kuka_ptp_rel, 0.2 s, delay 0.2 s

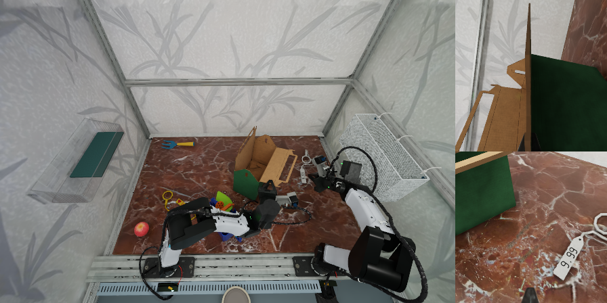R joints -19 71 45 -23 -35 -34, 334 -316 151, 70 37 -62, 47 -88 0, 0. L joints -73 111 59 46 -55 71, 279 -118 191, 95 -29 -7, -13 -21 -97, 3. Camera -133 63 882, 65 0 -76, -1 -100 -1

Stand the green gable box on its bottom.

L: PTP_REL {A1 -0.12, A2 0.00, A3 0.05, A4 -0.07, A5 -0.13, A6 -0.03}
L: GRIP(0.0)
